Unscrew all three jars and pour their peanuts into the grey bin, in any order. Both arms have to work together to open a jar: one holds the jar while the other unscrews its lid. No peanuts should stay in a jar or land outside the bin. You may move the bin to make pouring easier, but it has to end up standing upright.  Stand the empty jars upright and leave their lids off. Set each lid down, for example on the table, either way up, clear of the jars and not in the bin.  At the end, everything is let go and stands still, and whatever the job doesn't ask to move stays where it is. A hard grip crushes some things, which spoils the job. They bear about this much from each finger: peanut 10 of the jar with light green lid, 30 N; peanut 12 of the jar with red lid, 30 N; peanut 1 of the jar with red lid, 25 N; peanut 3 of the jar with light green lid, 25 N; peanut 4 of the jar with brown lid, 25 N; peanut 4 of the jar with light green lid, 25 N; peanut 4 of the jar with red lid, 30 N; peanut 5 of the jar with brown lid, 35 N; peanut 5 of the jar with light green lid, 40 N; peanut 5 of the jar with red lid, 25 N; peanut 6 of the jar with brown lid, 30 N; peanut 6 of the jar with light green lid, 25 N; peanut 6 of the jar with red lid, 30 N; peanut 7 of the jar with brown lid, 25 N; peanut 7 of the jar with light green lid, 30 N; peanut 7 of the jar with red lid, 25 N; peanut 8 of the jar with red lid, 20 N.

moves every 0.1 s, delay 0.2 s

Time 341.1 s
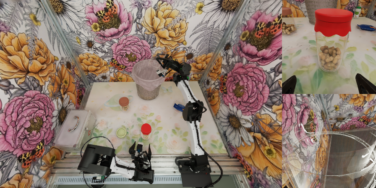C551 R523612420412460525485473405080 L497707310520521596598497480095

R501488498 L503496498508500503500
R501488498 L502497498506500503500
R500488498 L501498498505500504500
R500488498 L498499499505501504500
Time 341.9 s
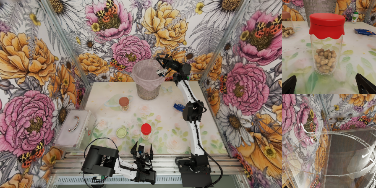C551 R523612420412460525485473405080 L500706310520517596598496480095

R501489498 L496500499505500505500
R501489498 L495499499505500505500
R501489498 L496499499505500505500
R501489498 L497499499505501505500
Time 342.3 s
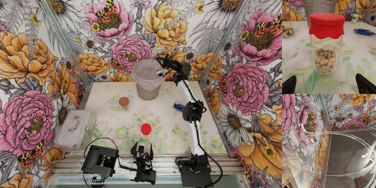C551 R523612420412460525485473405080 L499706310520517597598496480095

R501489498 L498499498505501505500
R501489498 L498499498505501504500
R500489498 L497499499505501505500
R500489498 L497499499505501505500
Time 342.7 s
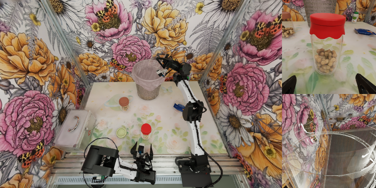C551 R523612420412460525485473405080 L499706310520517596598496480095

R501489498 L497499499505500505500
R502490499 L496499499505500505500
R501490499 L496499499505500505500
R501491499 L497499499505501505500
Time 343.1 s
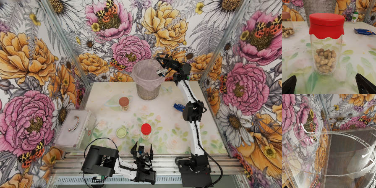C551 R523612420412460525485473405080 L499706310520517596598496480095

R501491499 L497499499505501505500
R501491499 L498499499505501504500
R501491499 L497500499505501505500
R501491499 L496500499505500505500
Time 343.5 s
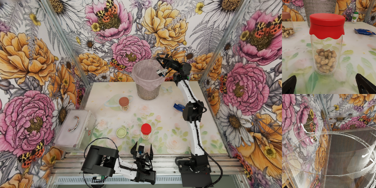C551 R523612420412460525485473405080 L500706309520517596598496480095

R501491499 L495500499505500505500
R501491499 L495500499505500506500
R502491499 L497500499505501505500
R502491499 L497500499505501505500
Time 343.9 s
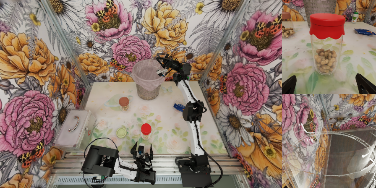C551 R523612420412460525485473405080 L499706310520517597598496480095

R501491499 L498499499505501505500
R501492499 L496500499505501505500
R501492500 L496500499505500505500
R501493500 L495500499505500505500
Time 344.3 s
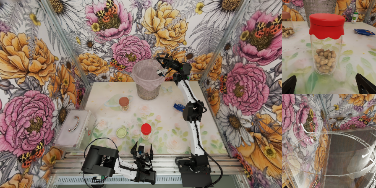C551 R523611420412460525485473405080 L500706309520517596598496480095

R501493500 L495500499505500506500
R501493500 L497500499505501505500
R501493500 L498500499505501505500
R501493500 L498500499505501505500
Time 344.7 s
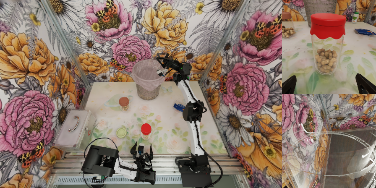C551 R523611420412460525485474405080 L499706310520517597598496480095

R501493500 L496500499505501505500
R501493500 L496500499505501506500
R501493500 L495500499505500506500
R501493500 L495500499505500506500
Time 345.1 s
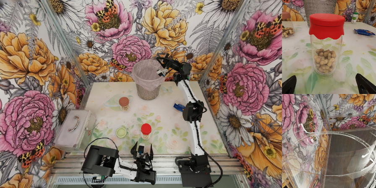C551 R523611420412460525485474405080 L500706309520517596598495480095

R501493501 L496500499505500505500
R501495501 L497500499505501505500
R501496502 L498500499505501505500
R501495501 L498500499505501505500
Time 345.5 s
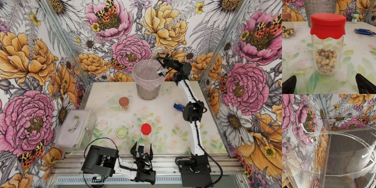C551 R523610419412460525485473405080 L499706310520517597598496480095

R501495501 L497500499505501505500
R501495501 L496500499505501505500
R501495501 L495500499505500506500
R501495501 L495500499505500506500
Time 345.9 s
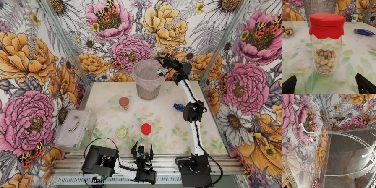C551 R523610419412460525485473405080 L500706309520517596598495480095

R501495501 L495500499505500506500
R501495501 L497500499505501505500
R501495501 L498500499505501505500
R501496501 L498500499505501505500
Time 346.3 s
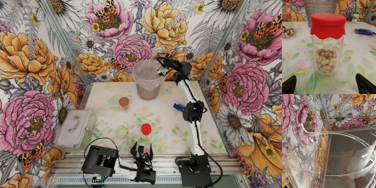C551 R523610419412460525485473405080 L499706310520517597598496481095

R501497501 L497500499505501505500
L496500499505501505500
R500502502 L496500499505500505500
R500503503 L495500499505500506500
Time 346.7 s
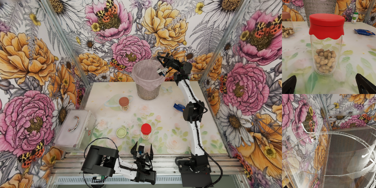C551 R523609419412459525485473405080 L500706309520517596598495480095

R499503503 L495500499505500506500
R499503502 L497500499505501505500
R499503502 L498500499505501505500
R500502502 L498500499505501505500
